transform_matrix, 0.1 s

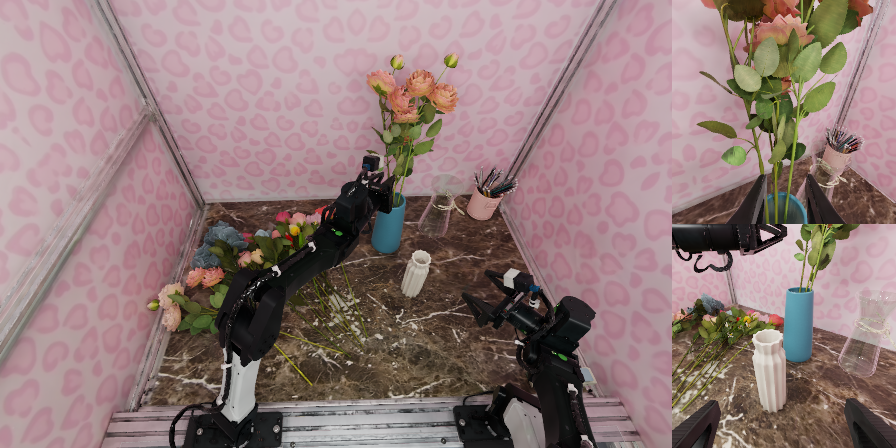R 251 -273 205, 78 61 -9, 62 -79 0, 91. L 497 -70 332, 83 -56 2, -56 -82 13, 29. Camera -96 71 876, 63 -1 -77, -3 -100 -1
right matrix: 0.075 0.615 0.785 0.251 0.052 -0.788 0.613 -0.273 0.996 -0.005 -0.091 0.205; gripper: 0.091
left matrix: 0.060 -0.559 0.827 0.497 0.116 -0.819 -0.562 -0.070 0.991 0.129 0.015 0.332; gripper: 0.029

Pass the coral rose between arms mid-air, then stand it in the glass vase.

right matrix: 0.073 0.617 0.784 0.251 0.053 -0.787 0.614 -0.273 0.996 -0.004 -0.090 0.205; gripper: 0.092
left matrix: 0.250 -0.473 0.845 0.486 0.106 -0.854 -0.509 -0.054 0.962 0.217 -0.164 0.335; gripper: 0.030
